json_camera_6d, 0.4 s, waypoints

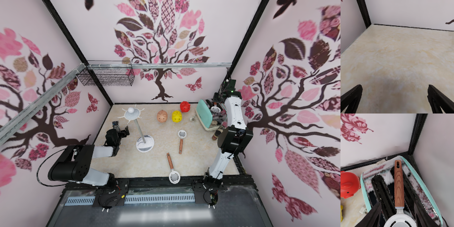R 372 -113 779, 16 -7 98, 97 19 -14, 49. L -407 121 826, -19 -47 86, 98 -14 14, 95. Camera 799, 0 -64 -77
{"right": {"position": [0.372, -0.113, 0.779], "rotation": [0.175, -0.979, -0.100, 0.972, 0.188, -0.143], "gripper": 0.049}, "left": {"position": [-0.407, 0.121, 0.826], "rotation": [-0.054, -0.873, -0.484, 0.979, -0.141, 0.145], "gripper": 0.095}}

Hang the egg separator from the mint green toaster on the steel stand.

{"right": {"position": [0.382, -0.117, 0.788], "rotation": [0.164, -0.982, -0.089, 0.975, 0.175, -0.139], "gripper": 0.048}, "left": {"position": [-0.407, 0.121, 0.826], "rotation": [-0.054, -0.873, -0.484, 0.979, -0.141, 0.145], "gripper": 0.095}}
